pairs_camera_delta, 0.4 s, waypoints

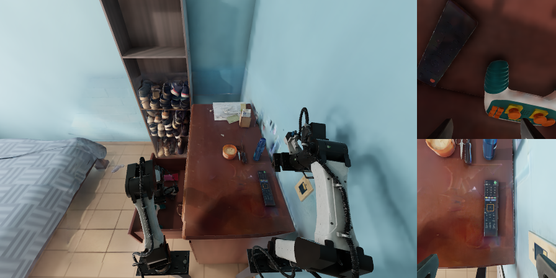R 311 106 642, -1 30 95, 100 2 1, 94. L -302 367 978, -16 70 70, 29 71 -64, 65. Camera 839, 0 -70 -72

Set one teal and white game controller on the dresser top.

L: position x=+3 y=+21 z=-1 rotation rx=-1.8 ry=+0.7 rz=+0.6 grip=-1
